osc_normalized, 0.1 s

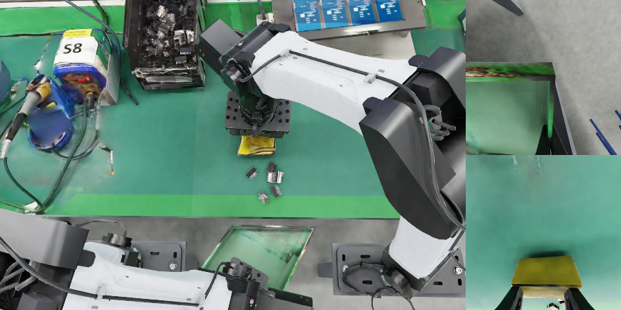R 235 0 38, -4 0 -100, -8 -100 0, 42. L -44 36 -10, 0 1 -100, -88 48 1, 3. Camera -4 2 712, 28 6 -96, 1 -100 -6

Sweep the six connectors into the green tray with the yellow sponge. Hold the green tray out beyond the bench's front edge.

[0.000, 0.002, 0.002, 0.000, 0.000, 0.000, 0.21, 0.010, 0.002, -0.007, 0.000, 0.000, 0.000, 1.00]
